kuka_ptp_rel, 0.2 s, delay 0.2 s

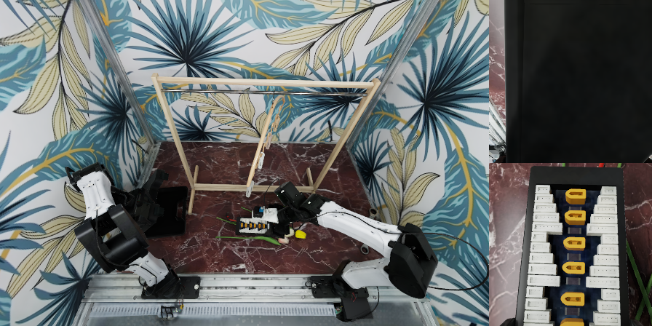R joints 43 79 52 -37 -24 -40, 188 -41 121, 1 56 -83, 100 -3 -1, 68. L joints 39 93 81 -94 24 -55, 217 392 175, 3 -47 -88, 99 11 -3, 77. Camera -106 59 879, 62 -2 -78, -1 -100 2

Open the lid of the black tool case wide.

R: PTP_REL {A1 0.00, A2 0.00, A3 -0.05, A4 0.02, A5 0.00, A6 -0.01}
R: GRIP(57.8)
L: PTP_REL {A1 -0.06, A2 -0.02, A3 0.10, A4 1.01, A5 -1.23, A6 -1.62}
L: GRIP(92.8)
